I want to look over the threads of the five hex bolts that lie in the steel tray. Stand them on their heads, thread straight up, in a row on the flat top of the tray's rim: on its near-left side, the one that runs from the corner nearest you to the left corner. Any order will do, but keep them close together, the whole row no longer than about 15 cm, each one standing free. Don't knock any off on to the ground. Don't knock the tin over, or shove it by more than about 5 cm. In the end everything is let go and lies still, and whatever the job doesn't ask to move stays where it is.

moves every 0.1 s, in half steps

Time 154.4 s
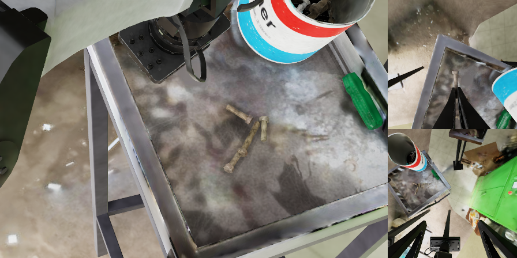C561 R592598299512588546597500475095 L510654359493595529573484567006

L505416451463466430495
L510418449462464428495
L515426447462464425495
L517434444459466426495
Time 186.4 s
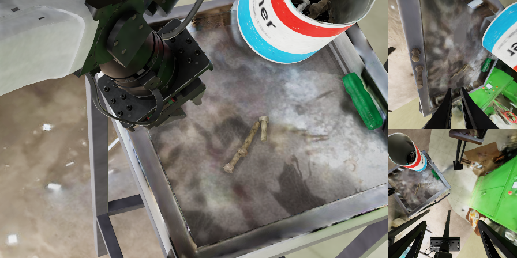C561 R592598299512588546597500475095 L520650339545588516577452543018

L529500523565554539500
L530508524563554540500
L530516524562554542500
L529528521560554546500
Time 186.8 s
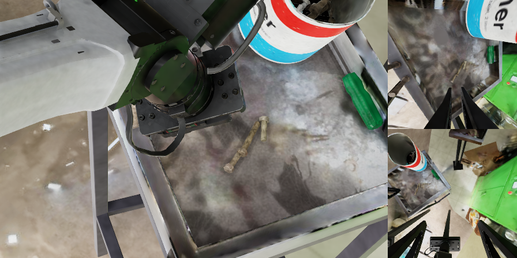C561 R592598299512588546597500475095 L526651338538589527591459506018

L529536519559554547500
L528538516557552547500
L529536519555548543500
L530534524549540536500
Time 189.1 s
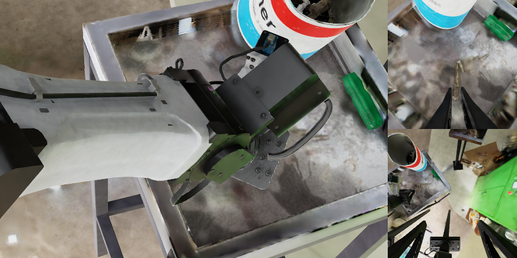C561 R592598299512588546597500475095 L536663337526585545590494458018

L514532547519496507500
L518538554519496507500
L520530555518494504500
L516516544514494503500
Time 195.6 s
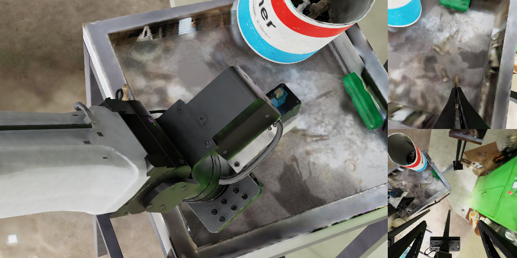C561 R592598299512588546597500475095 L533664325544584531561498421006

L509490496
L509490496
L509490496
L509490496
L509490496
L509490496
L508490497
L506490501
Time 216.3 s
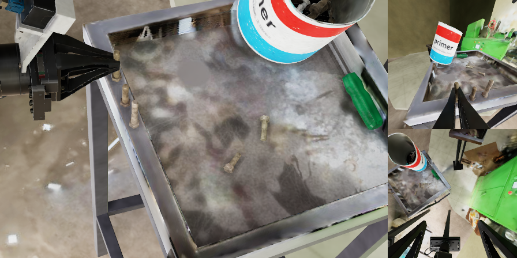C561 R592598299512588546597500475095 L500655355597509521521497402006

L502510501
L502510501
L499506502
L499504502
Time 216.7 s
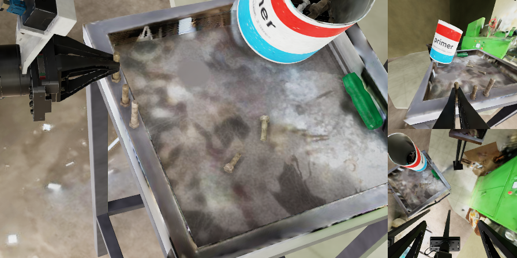C561 R592598299512588546597500475095 L500655355597510521521497402006

L499504502499500502519
L500504500499500502519
L500502500500500500515
hold
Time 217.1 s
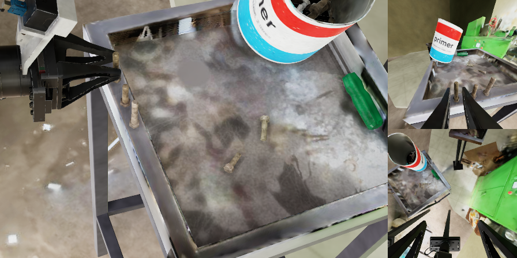C561 R592598299512588546597500475095 L500656356597511521521497402023

hold
hold
hold
hold
hold
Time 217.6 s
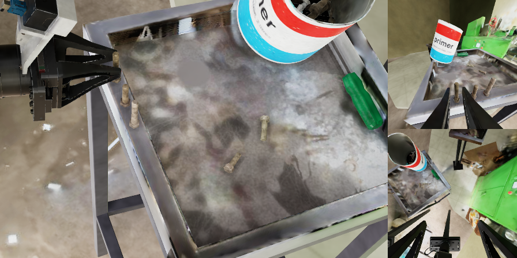C561 R592598299512588546597500475095 L500656356597510521521498402024

hold
hold
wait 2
L502480501504500500500
L501458503513500500500
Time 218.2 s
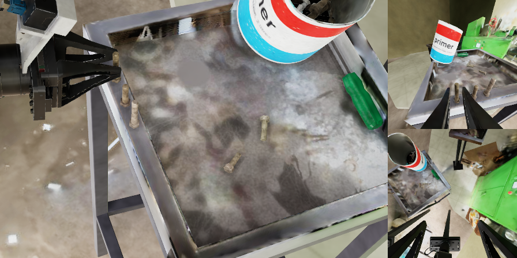C561 R592598299512588546597500475095 L500655356597510521521498402024

L500440504518500500500
L500426504522500500500
L499418502525500499500
L501412498528500498500
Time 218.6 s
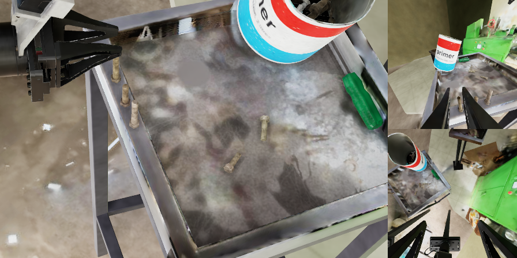C561 R592598299512588546597500475095 L500644357597507522521510403024

L526416502504492500500
L551422505479484501500
L573444501451474504500
L578468501430466505500
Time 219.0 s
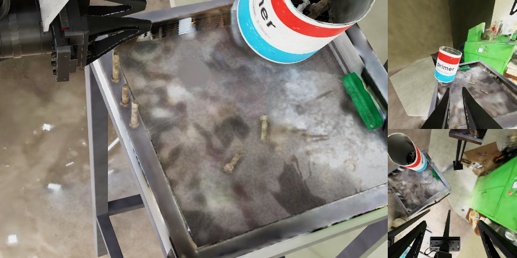C561 R592598299512588546597500475095 L509632355596508526525505403024

L567496496419458511500
L555514492414452515500
L544530484413446521500
L535538479417444528500
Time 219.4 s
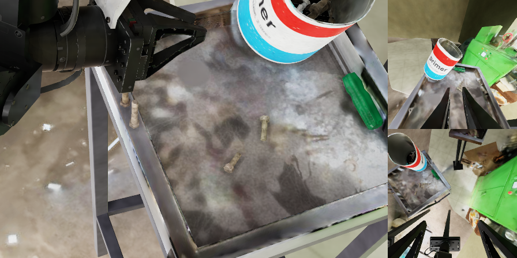C561 R592598299512588546597500475095 L520631352591524534540476411024

L525554477420438534500
L517566475427436539500
L511578474434430547500
L505582476443428552500
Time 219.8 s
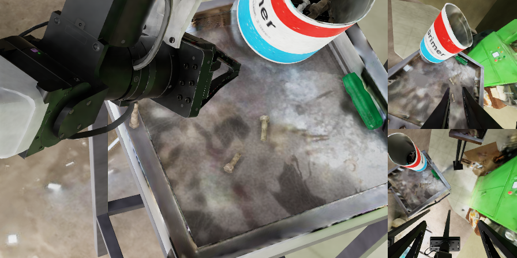C561 R592598299512588546597500475095 L530638345572555542567457440024

L508582484458424557500
L510592489470422565500
L513596493487422567500
L512588495503426566500
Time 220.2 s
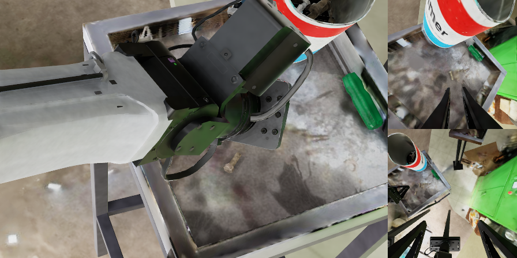C561 R592598299512588546597500475095 L539649341545576547589469465024

L506574505517438555500
L503562517524448546500
L489544526520462532500
L485528530516474521500
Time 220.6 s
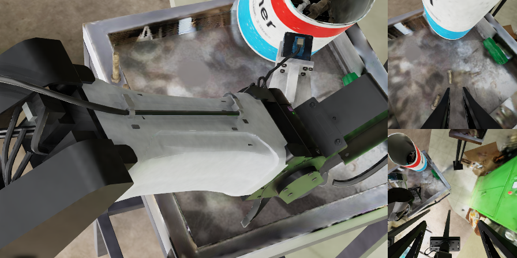C561 R592598299512588546597500475095 L546663340514580559599493485024

L479508525512482513500
L482498518509488509500
L484494514507492508500
L486496511504494509500
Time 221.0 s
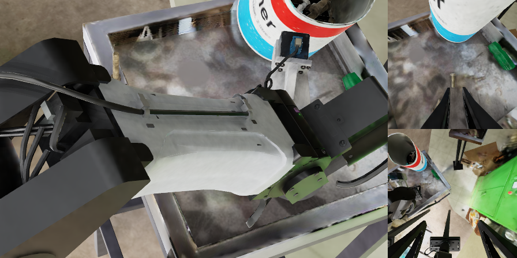C561 R592598299512588546597500475095 L545663342511578561599495489024

L485500508504496509500
L485500508504496509500
L483502507504496511500
L483502507504496511500
L483502507504496509500
L484502505504496511500
L484502505502496510500
L486502506502496510500
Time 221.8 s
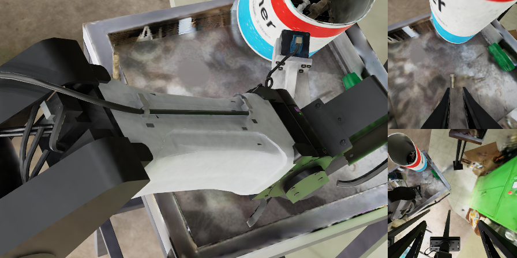C561 R592598299512588546597500475095 L545663342510578562599495490024

L486502506503496508500
L486502506503496508500
L484504505503496508500
L484504505503496508500
L486514515504496509500
L486526524508494511500
L487532530506494510500
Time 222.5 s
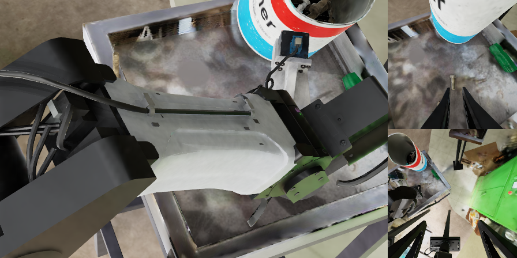C561 R592598299512588546597500475095 L545665343509578562599496491024

L487534530506494510500
L488524523505496507500
L491516518506496505500
L491512513506498505500
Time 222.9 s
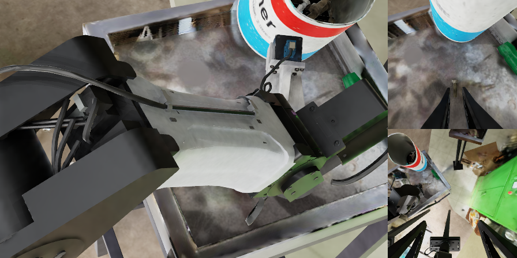C561 R592598299512588546597500475095 L545669345508578563600496492024

L487514509505498507500
L487510504503500508500
L485508499499500506500
L483508498498500508500
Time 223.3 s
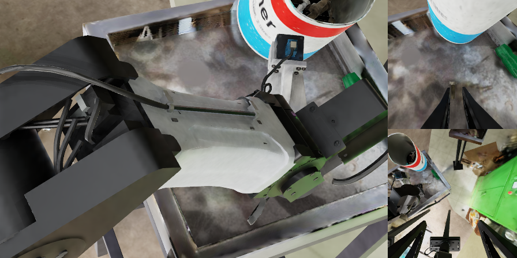C561 R592598299512588546597500475095 L546669345509577563600494492024

L483508498498500508500
L483508498500500509500
L483508498500500509500
L483508498500500509500
L483508498498500508500
L483508498500500509500
L485508499500500509500
L485506499498500508500
L487506500499500506500
L487506500501500507500
L485506499501500507500
L487506500499500506500
L488504501501500507500
L488502501501500507500
L490502502501500507500
L488502501501500507500
L488502501499500506500
L490502502501500507500
L490502502501500507500
L488502501501500507500
L488502501501500507500
L490502502499500506500
L488504501
L488506501500502504500
L488508501
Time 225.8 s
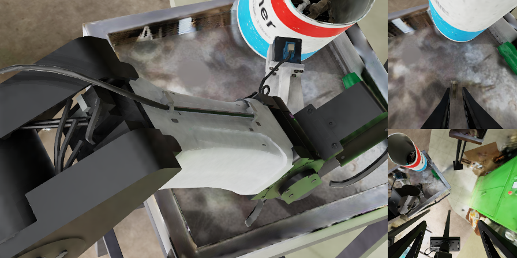C561 R592598299512588546597500475095 L545670345509577563600495492024

L490508502
L492504503500500504476
L492504503500500504476
L490504502500500504491
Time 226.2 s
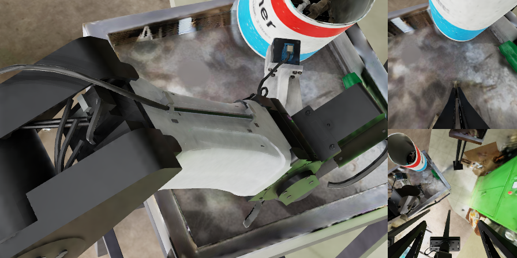C561 R592598299512588546597500475095 L545670345509577563600495492006

L492502503500500504495
L490504502500500504495
L492502503500500504495
L490504502
L490504502
L492502503
L490504502
L492504503
L490504502
L490504502
L492502503
L492504503
L490504502
L492502503
L492504503
L490504502
L486484502501500503495
L482466500502500501495
L474452503
L469436504500500500495
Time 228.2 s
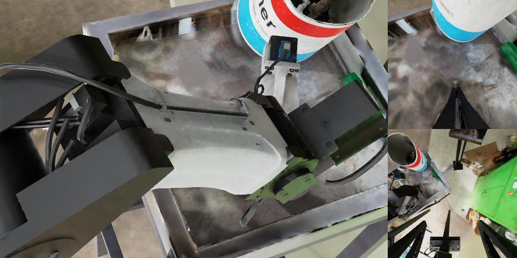C561 R592598299512588546597500475095 L543668345509577563600495492006

L459418511495496497495
L448414514490494497495
L436408521479488492495
L428402527473482487495
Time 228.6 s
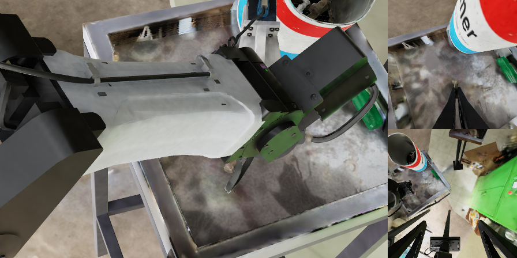C561 R592598299512588546597500475095 L536657349509580559600491498006

L419396531462474477495
L407398529452466471495
L406412518444462465495
L406424504438460462495
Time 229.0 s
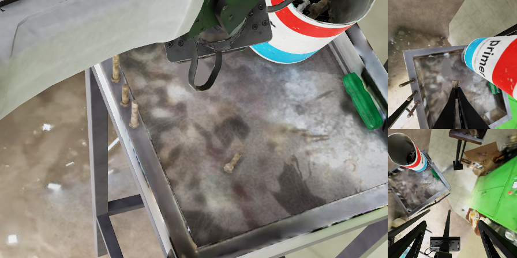C561 R592598299512588546597500475095 L523641360513588546595475521006

L416440485437460460495
L426446474438458458495
L437456470439458456495
L444464470438456453495
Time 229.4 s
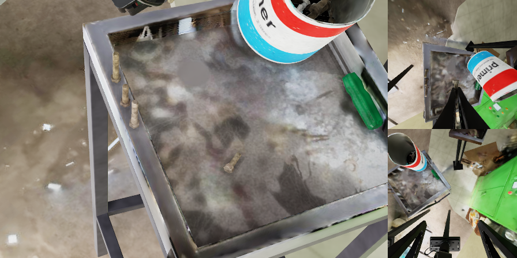C561 R592598299512588546597500475095 L510631363525593528579464550006

L452476476439454452495
L461490480439454452495
L469500487439454452495
L475502492441454448495
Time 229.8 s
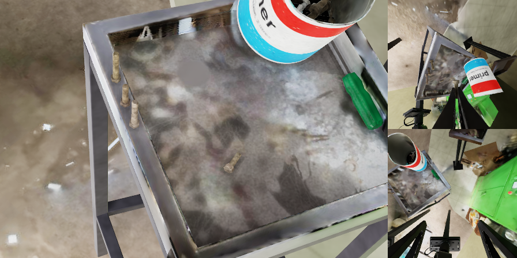C561 R592598299512588546597500475095 L500629365541590514553464577006

L480502499444454447495
L482500504447452444495
L486506511448452443495
L486512511448454443495
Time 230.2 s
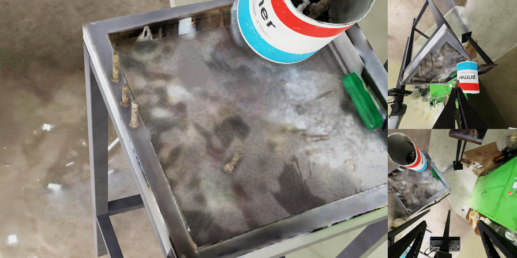C561 R592598299512588546597500475095 L494630368560580508522473594006

L492534507448456443495
L498548504449458445495
L515560487456468453495
L528564480466476461495
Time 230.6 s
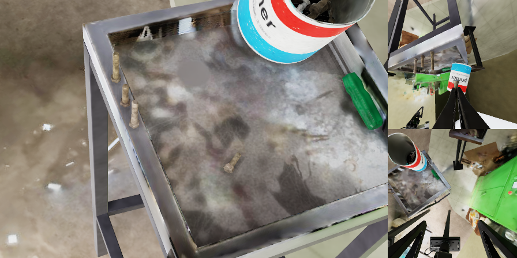C561 R592598299512588546597500475095 L492641368574567506497493600006

L533556479476484472495
L529540483486490479495
L523510494494496486495
L520494496497498487495
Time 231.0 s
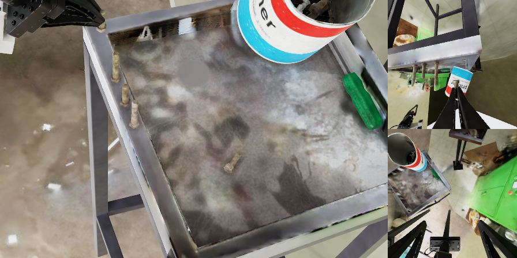C561 R592598299512588546597500475095 L494649366578562507491501600006

L515486496496500489495
L512490490495500493495
L512490486493502492495
L512492486492502494495
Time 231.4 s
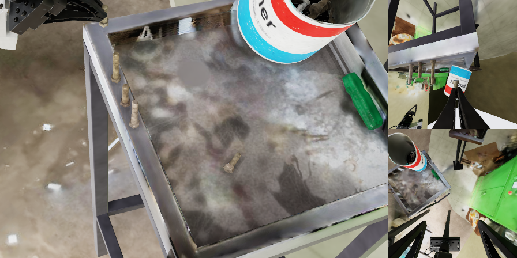C561 R592598299512588546597500475095 L494649367579561508490499600006

L510492485492502494495
L510492485492502494495
L510492485492502494495
L510492485492502494495
L510492485492502494495
L510492485492502494495
L508494488493500496495
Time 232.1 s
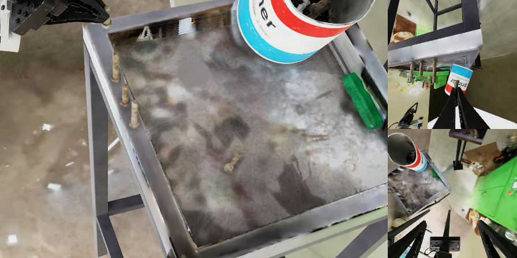C561 R592598299512588546597500475095 L495648366580560506491501600006

L504496491
L501498494
L500498496
L500498496
L500498496
L500498496
L500498496
L500498496
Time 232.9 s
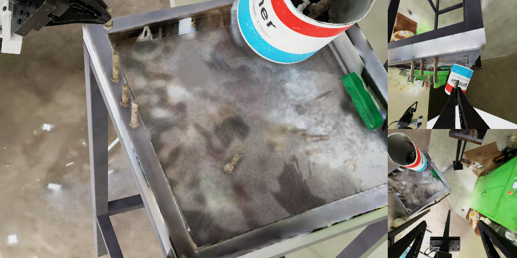C561 R592598299512588546597500475095 L496648366580560506491503600006

L500498496
L500498496
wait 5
L500496500
L500494500
L500494500
L503510499503500499495
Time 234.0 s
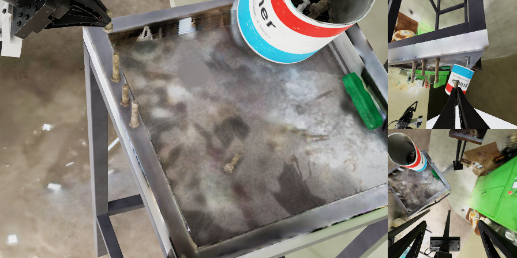C561 R592598299512588546597500475095 L496648365580560505491504599006

L504524497505500498495
L505534494
L508532493507502499495
L506526501510502498495
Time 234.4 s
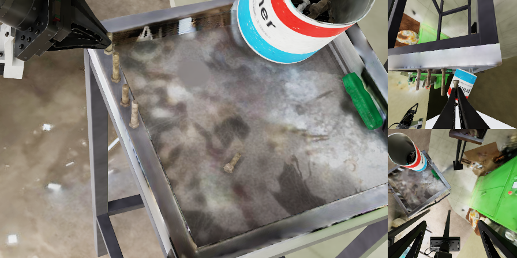C561 R592598299512588546597500475095 L496654362580560503491507599006

L504524509510500498495
L501524512510500498495
L501526512507500499495
L501524512
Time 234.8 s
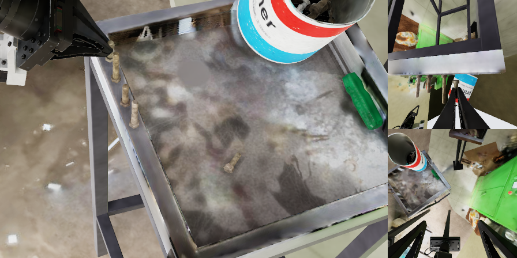C561 R592598299512588546597500475095 L496657361581559505491504600006

L500526509
L501520507
L500514504
L500512504
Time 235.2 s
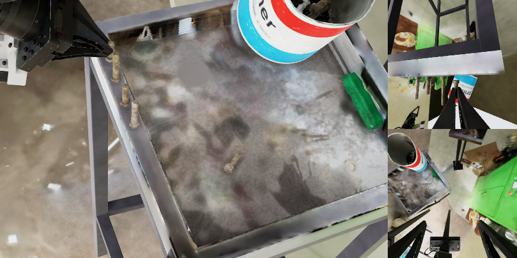C561 R592598299512588546597500475095 L496658362581559506491503600006

L500512504
L500512504
L500512504
L500512504
L500512504
L500510504
L499508502
L499504502
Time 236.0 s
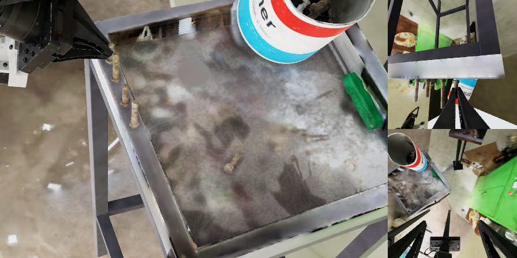C561 R592598299512588546597500475095 L496659362581559505491503600006

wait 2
L499504502
L499506502
L500508500502500501495
L500508500
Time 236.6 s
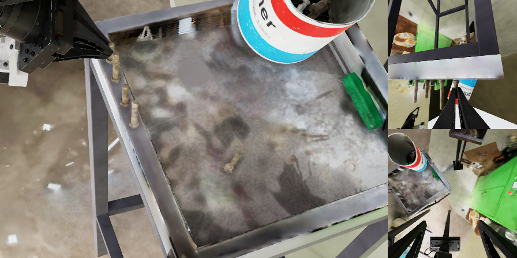C561 R592598299512588546597500475095 L496660362581559506491503600006

L500506500
hold
L500504500500500500519
L500504500500500500519
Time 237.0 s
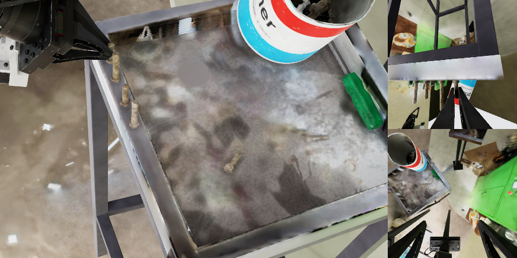C561 R592598299512588546597500475095 L497660362581559506491502600016

L499504497500500500515
L499504497
L499504497
hold
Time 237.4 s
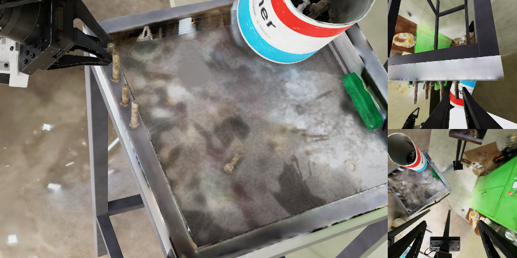C561 R592598299512588546597500475095 L497660362581559506491502600024

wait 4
L499480502506500501500
L500456504513500500500
L501440507518498500500
L500424509523498498500
L500406509523500498500
L500400509521500499500
